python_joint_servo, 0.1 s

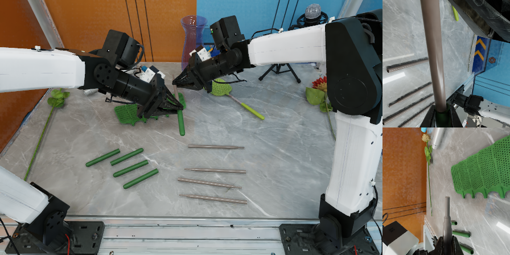R joints 29 112 83 -13 -44 49, 380 45 157, 12 86 -49, 7 -50 -86, 9. L joints -28 83 55 -23 41 -49, 270 40 157, 12 -81 -58, 5 -58 82, 13. Camera -157 -1 541, 68 1 -73, 1 -100 0
right.servo_j([0.511, 1.957, 1.440, -0.232, -0.763, 0.862])
right.gripper.move(0.009)
left.servo_j([-0.486, 1.455, 0.962, -0.400, 0.724, -0.855])
left.gripper.move(0.013)

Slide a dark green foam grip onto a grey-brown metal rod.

right.servo_j([0.509, 1.961, 1.436, -0.228, -0.776, 0.860])
right.gripper.move(0.000)
left.servo_j([-0.442, 1.533, 1.060, -0.462, 0.733, -0.799])
left.gripper.move(0.011)
